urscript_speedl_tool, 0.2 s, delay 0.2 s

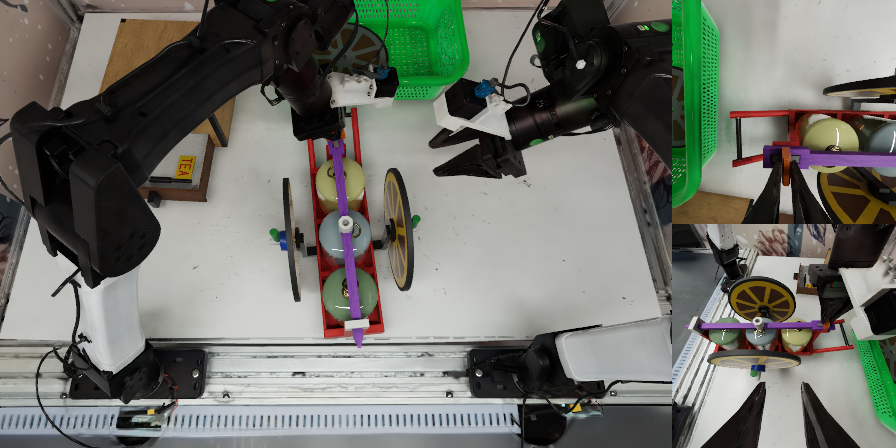R 138 482 270, -76 65 -6, -8 0 100, 34. L -7 551 352, 30 95 3, 12 0 -99, 8. Camera 700, 0 94 34, 100 0 0

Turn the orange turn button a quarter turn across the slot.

speedl(in_tool([0.000, 0.000, 0.000, 0.00, 0.00, 0.00]), a=5) # right
rq_move(156) # right
speedl(in_tool([-0.002, -0.001, -0.001, 0.00, 0.00, 0.00]), a=5) # left
rq_move(255) # left
